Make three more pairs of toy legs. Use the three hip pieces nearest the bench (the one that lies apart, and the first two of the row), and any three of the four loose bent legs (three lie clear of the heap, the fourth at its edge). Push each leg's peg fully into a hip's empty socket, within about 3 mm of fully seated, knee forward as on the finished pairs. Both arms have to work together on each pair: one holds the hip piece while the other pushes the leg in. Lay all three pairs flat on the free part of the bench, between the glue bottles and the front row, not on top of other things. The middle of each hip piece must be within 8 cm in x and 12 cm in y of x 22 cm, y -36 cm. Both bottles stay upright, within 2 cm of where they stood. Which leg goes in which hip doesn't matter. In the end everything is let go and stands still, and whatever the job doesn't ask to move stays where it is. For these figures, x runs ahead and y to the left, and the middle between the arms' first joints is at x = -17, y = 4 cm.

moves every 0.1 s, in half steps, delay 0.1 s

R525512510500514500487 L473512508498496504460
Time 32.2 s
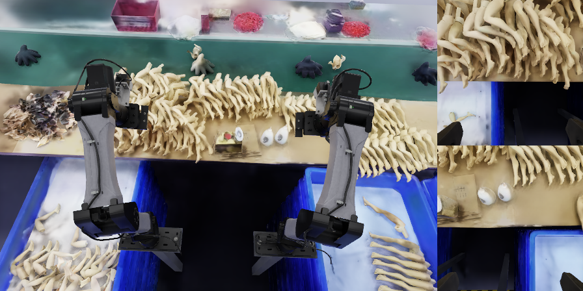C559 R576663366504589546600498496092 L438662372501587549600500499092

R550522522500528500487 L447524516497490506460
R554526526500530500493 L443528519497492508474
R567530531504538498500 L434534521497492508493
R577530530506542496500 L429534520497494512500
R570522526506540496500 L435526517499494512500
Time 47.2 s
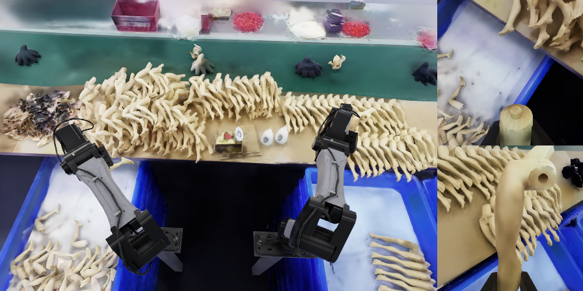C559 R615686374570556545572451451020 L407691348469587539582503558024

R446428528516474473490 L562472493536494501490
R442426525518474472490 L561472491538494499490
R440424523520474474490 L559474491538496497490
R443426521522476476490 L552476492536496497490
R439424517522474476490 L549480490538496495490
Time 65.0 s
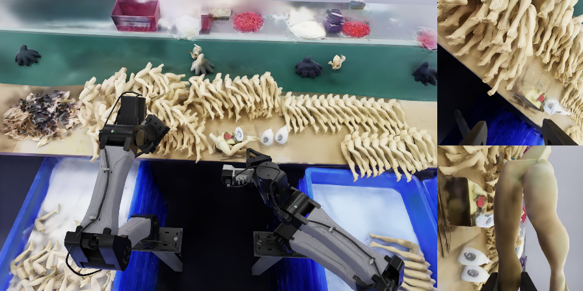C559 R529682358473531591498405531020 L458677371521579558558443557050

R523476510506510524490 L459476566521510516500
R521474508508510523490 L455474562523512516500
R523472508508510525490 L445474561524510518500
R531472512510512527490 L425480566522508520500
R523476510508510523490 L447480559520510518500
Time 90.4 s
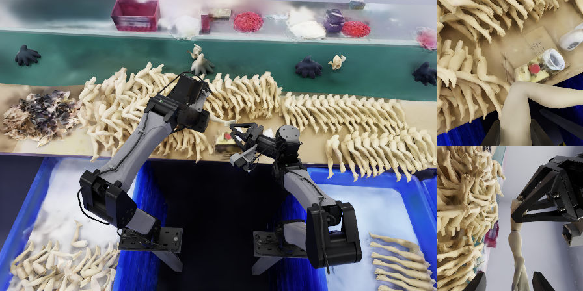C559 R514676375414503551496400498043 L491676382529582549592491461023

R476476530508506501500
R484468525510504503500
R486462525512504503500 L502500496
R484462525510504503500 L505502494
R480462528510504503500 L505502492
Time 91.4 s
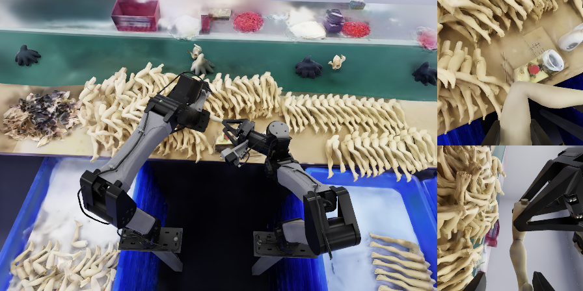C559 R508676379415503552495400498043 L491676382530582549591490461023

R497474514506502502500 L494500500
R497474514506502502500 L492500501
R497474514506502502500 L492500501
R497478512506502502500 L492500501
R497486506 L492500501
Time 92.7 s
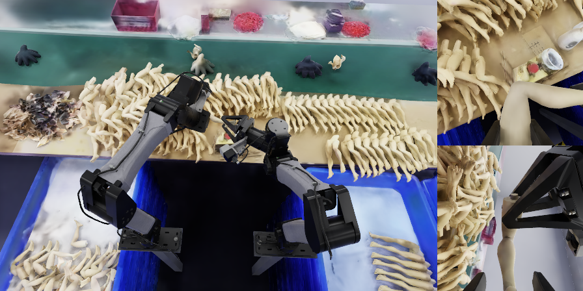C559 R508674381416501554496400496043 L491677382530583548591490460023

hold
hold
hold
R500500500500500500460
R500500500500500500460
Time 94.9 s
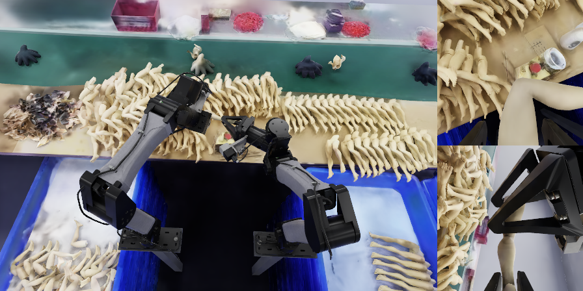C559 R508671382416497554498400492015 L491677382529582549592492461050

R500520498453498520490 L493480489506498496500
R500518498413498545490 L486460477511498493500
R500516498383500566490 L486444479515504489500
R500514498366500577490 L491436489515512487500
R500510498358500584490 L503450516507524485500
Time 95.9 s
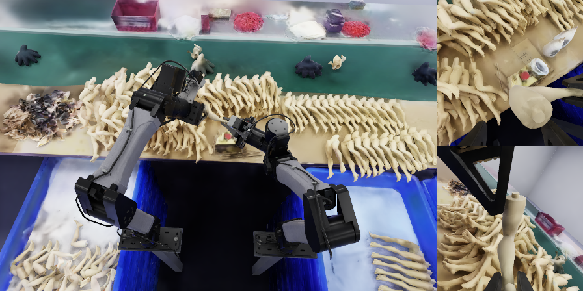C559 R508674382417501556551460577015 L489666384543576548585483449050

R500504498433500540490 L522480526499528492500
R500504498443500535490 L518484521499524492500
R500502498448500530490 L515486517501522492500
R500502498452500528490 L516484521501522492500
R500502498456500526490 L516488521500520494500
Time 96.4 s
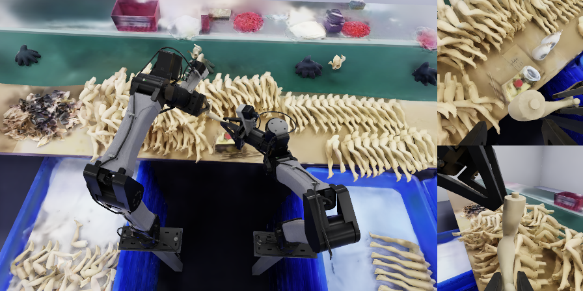C559 R508674382417503556556506583015 L491663389552575541577479440050

R500502498458498526490 L516488523500520494500
R500502498458500526490 L516490521500520494500
R500502498462500523490 L514492519498518494500
R500502498433500540490 L511496511498514494500
R500502498404500558490 L511498507500512496500
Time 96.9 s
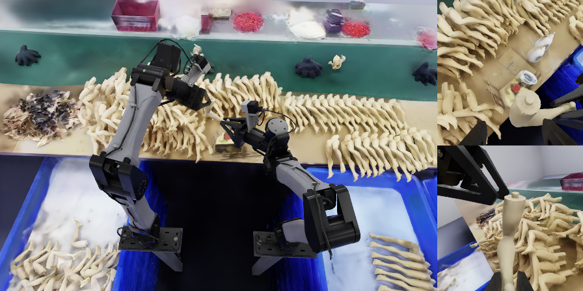C559 R508675382417504555553536577015 L493661393557574537572477435050

R500500498420500549490 L508498503500510496500
R500500498448500532490 L508498505500508496500
R500498498473498516490 L507498507500506496500
R500498498489498507490 L507498509500506498500
R500498498494498502490 L505500508
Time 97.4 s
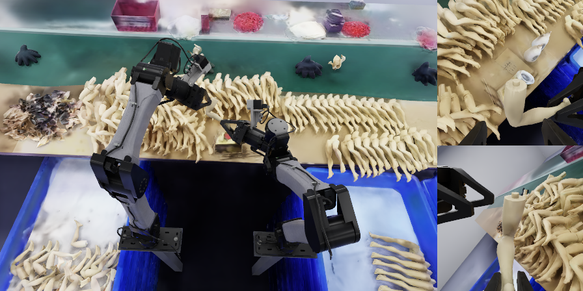C559 R508675382416505555541571557015 L493661393559573535570476433050

L504500506
hold
hold
R500496498
R500494498
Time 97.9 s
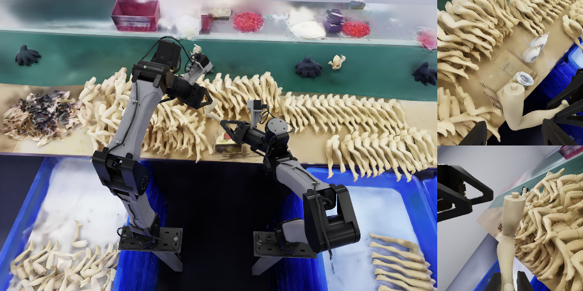C559 R508676382416506555541574554015 L494661393560573534569475432050

R500494498
R500492498
R498492498
R498494498
R498494500
R500496500
R500496502
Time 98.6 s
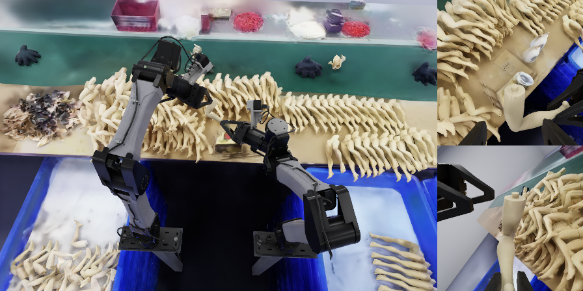C559 R508676381416506554540574554015 L494661393560573534569475432050

R500496502
R500496502
R500496502
R500496502
R500496502
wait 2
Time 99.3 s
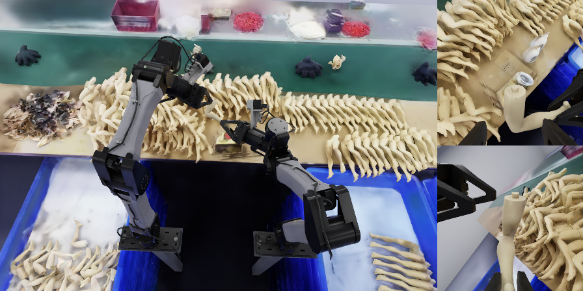C559 R508675381416505554540573555015 L494661393560573534569475432050

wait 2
L504514502496500500500
L510528501492502501500
L510526501492502501500
L514532503492504501500
L518532503492504501500
L518534503492504501500
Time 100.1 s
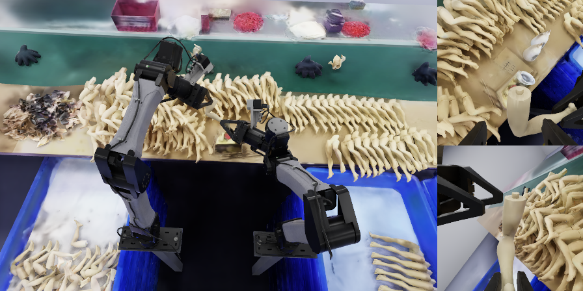C559 R508675382416505554540573555015 L494663395559574532569474432050

L518528501492504501500
L520526498494504500500
L520524498494506500500
L522524498494506500500
L522526500494506500500
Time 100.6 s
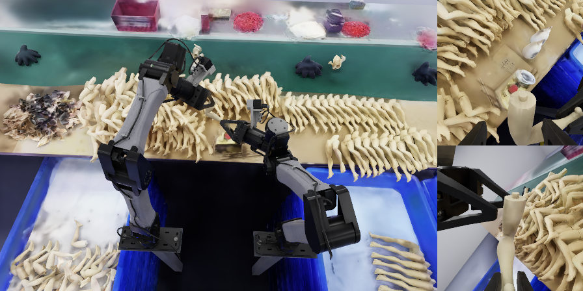C559 R508675382416505554540573555015 L496667395559576528568472432050

L522522500494506500500
L518514499
L514508497
L512500495
L512498495
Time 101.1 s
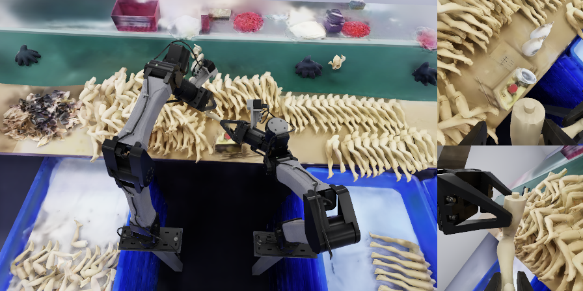C559 R508675382416505554540573555015 L497670396558577525568471432050

L512498495
L512498495
L512498495
L508498497
L504498500
hold
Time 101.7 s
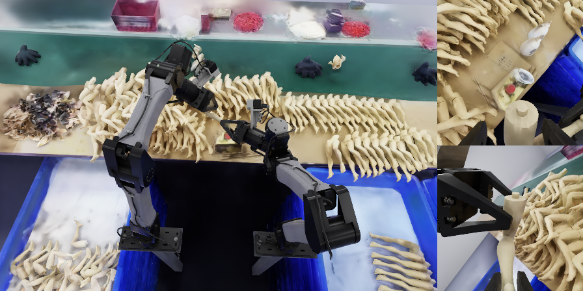C559 R508675382416505554540573555015 L498670395559577524567471431050

hold
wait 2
L500500500502500500460
L500500500502500500460
L500500500502500500470
L496502504502498502478
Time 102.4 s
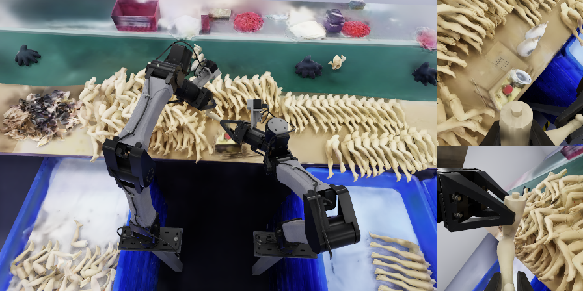C559 R508675382416505554540573555015 L499670395560576523566470431024

L496502504502498502478
L496502504502498502478
L496502504
L496502504
L496502504
L496502504
L496502504
L496502502
L496500502
L498498502
L498496502
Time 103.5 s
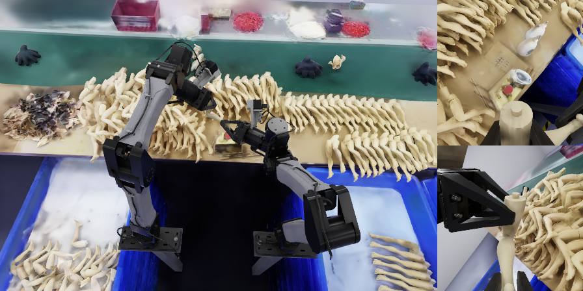C559 R508676382416506554540573555015 L499671395560576523565469431024

L498496502
L498496502
L498496502
L498496502
L498496502
L498496502
L498496502
L498496500
L498496502
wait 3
R500500500500500500519
R500500500500500500519
R500500500500500500515
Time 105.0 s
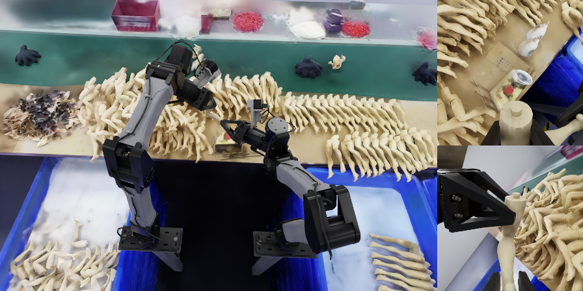C559 R508675382416505554540573555025 L499670396559577525567472431024

L505498490496504496490
R500504500 L505498490496504496490
R500504500 L505498490496504496490
R525504484 L505498490496504496490
R550504468 L505498490496504496490
R561504459 L505500490496504496490
R569522456492502499500 L505502490496502498490
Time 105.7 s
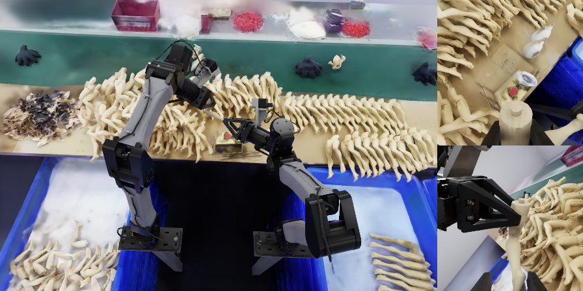C559 R513671381417501556541570558033 L498670397558577527567473431023

R569544462484502497500 L503504490
R560556469480502496500 L501504492
R558558493478512496500 L500504494
R555558514478520496500 L500504494
R552560522476522496500 L500502496
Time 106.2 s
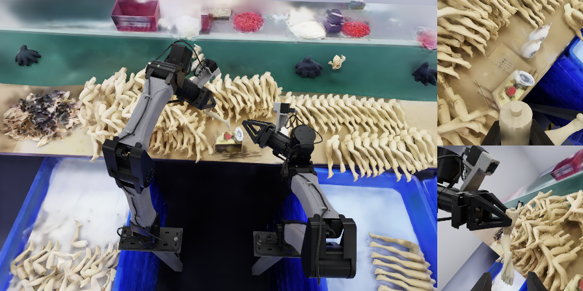C559 R527669378422500563546569556033 L499670396559577526567472431023

R561562529476528496500 L498502496
R571562536476534496500 L498502498
R569560538478534496500
R577562540476538496500
R581562540476540498500
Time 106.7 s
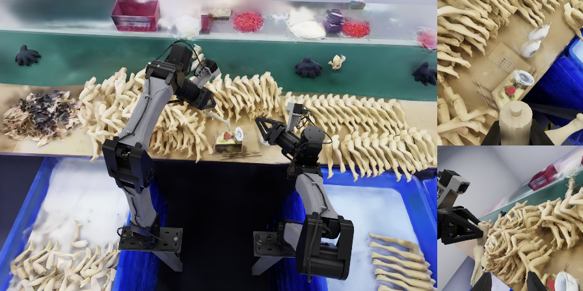C559 R539673383434504575556570545033 L499670396559577525567471431023

R579556536478538498500
R585554533478540496500
R589554531478542496500
R584550527480540496500
R588550525480540496500
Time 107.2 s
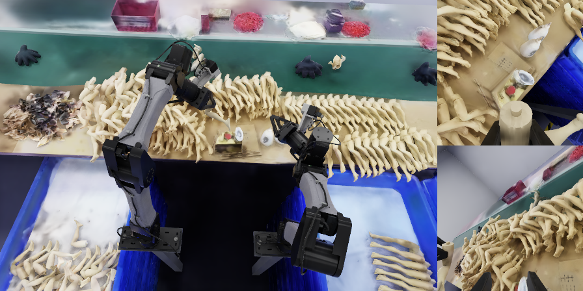C559 R554678389452510587565571527033 L499670396559577525567471431023

R594548522480540496500
R592544519482538495500
R593542514482538495500
R595542510482540495500
R589542507482538495500
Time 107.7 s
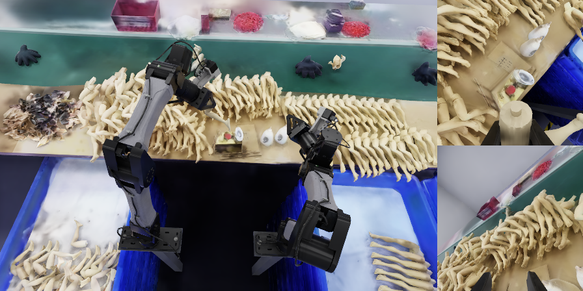C559 R570682392473516595571570508033 L499670396559577525567471431023

R593544502480538496500
R596546496480540496500
R596544494480538498500
R595546488478538498500
R595546484478538498500
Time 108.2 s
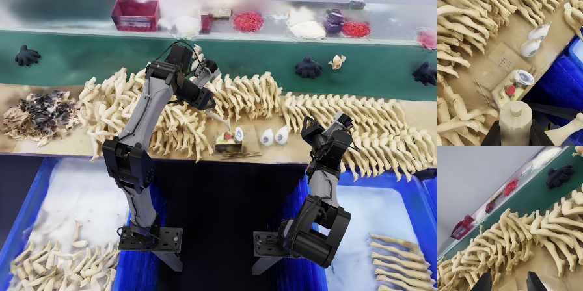C559 R586686391496522598573567488033 L499670396559577525567471431023

R591544483478538498500
R590548477478538498500
R592548472478538498500
R590548471478536498500
R591546464476538498500
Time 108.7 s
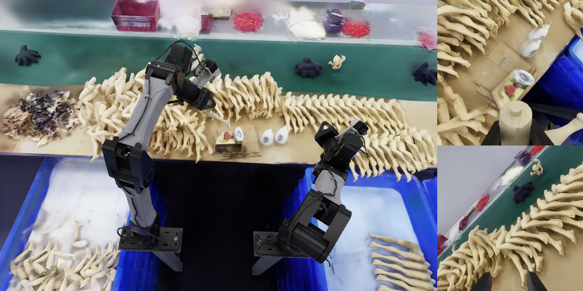C559 R603690388518528594570564468033 L499670396559577525567471431023

R589546461476538498500
R585544459478538500500
R584548453476538500500
R584548447476538500500
R582546445476536500500
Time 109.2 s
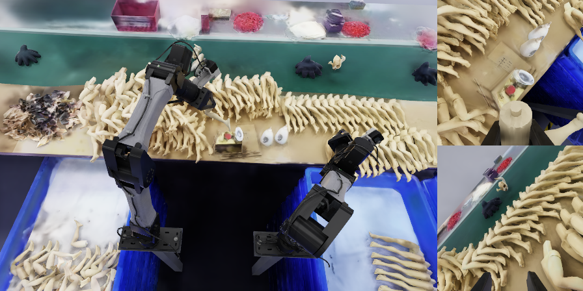C559 R618693381538534586562559449033 L499670396559577525567471431023

R579546441474536502500
R577546438474536502500
R571546436474536502500
R569548430474536504500
R568548426472536504500
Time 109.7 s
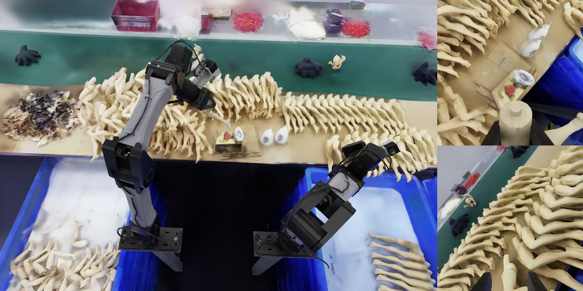C559 R632697371556540573551553432033 L499670396559577525567471431023

R566546426474536504500
R562546423472536504500
R559548417472538506500
R555546417472536506500
R551544412473536508500
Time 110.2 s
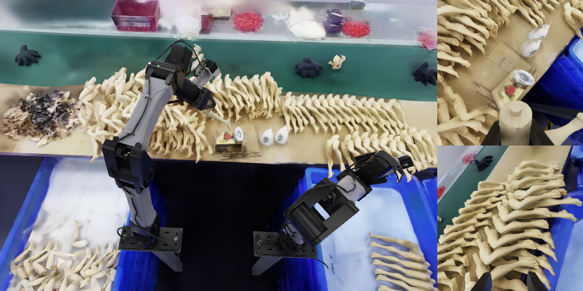C559 R644701358570545555536545418033 L499670396559577525567471431023

R547544408473536508500
R543544408473536508500
R541546406473536510500
R536546403471536512500
R534544405473534512500
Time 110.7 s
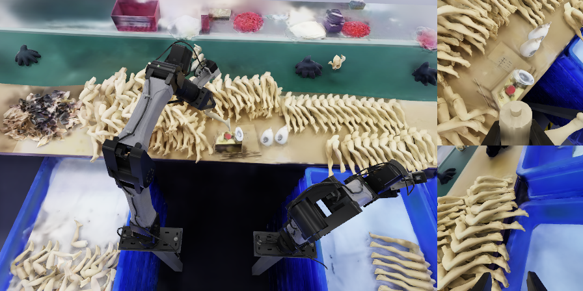C559 R654704343579550535517536409033 L499670396559577525567471431023

R528544401473536512500
R524548398471536512500
R518548400471534514500
R514562407473532514500
R509576413475530514500
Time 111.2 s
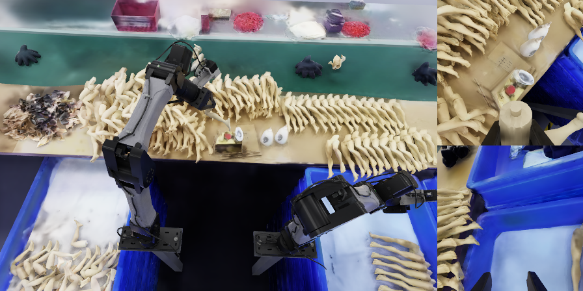C559 R660708327583554513498526404033 L499670396559577525567471431023

R505586419477528514500
R501596440483520509500
R492606456487514507500
R488610471491510507500
R488584475492508503500
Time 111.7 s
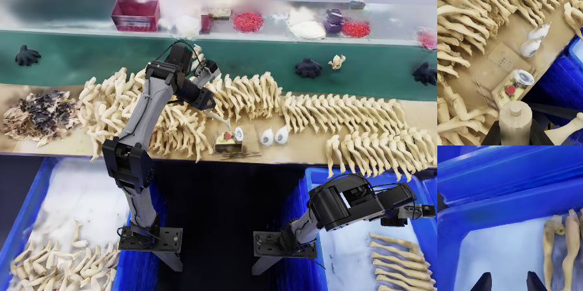C559 R662723318580560499486518403033 L499670396559577525567471431023

R496562472492510503500
R501550468492510505500
R501552464491512509500
R497552464491510511500
R498544470491510509500
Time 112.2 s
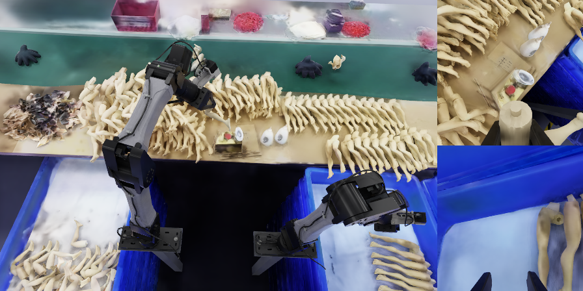C559 R662734315578562497483516403033 L499670396559577525567471431023

R500536474491508507500
R500532476493508507500
R502528476493508507500
R504528476493508507500
R502530476493508507500
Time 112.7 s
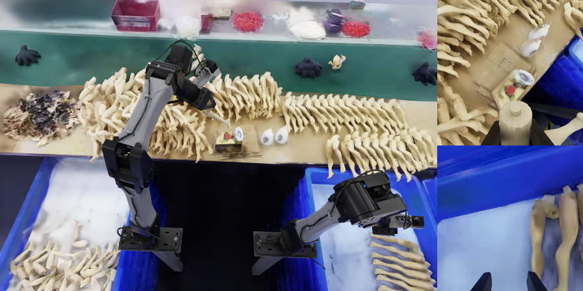C559 R663738313576564495481515403033 L499670396559577525567471431023

R498526478493508507500
R496522480493506507500
R497516482492506505500
R497516482492506505500
R494518480493506507500
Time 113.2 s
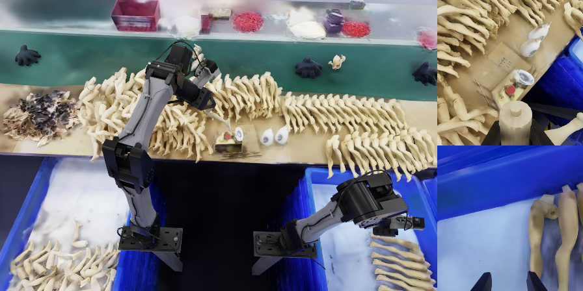C559 R664739313576565494480514403033 L499670396559577525567471431023

R494518480493506507500
R495516482494506504500
R493512489494504504500
R494508495
R496506496
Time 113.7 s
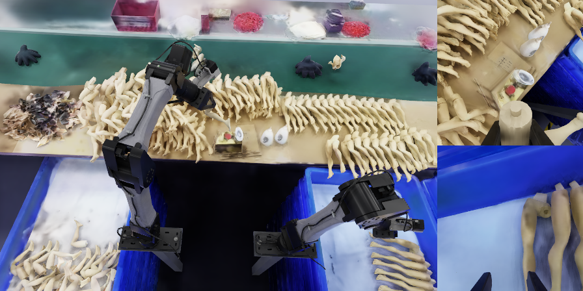C559 R663741311575565490478511403033 L499670396559577525567471431023

R496506500
R496506500
R496504500
R496504502
R496504502
R496504500
R496504500
R496504502
R496504500
R496502500
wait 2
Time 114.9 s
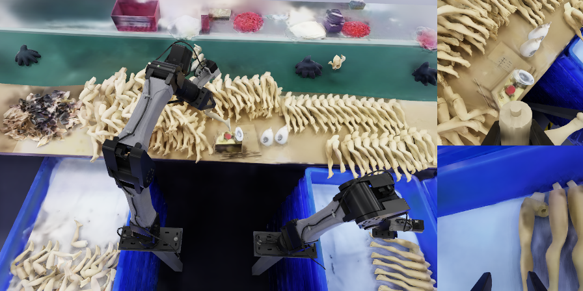C559 R663741310574566489477510403033 L499670396559577525567471431023

hold
hold
R505518492500502504500
R513538483499506508500
R516554477499508512500
R520552474499508510500
